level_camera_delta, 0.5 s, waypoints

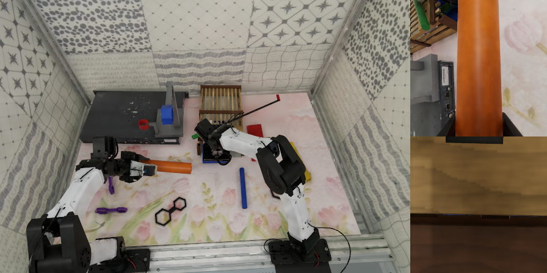R 29 907 516, -1 96 26, 100 1 -1, 49. L -234 807 428, 54 72 44, -9 57 -82, 42. Camera 928, -2 82 57, 100 2 0

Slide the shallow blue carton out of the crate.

R497496412499500500501 L500500500500500500458
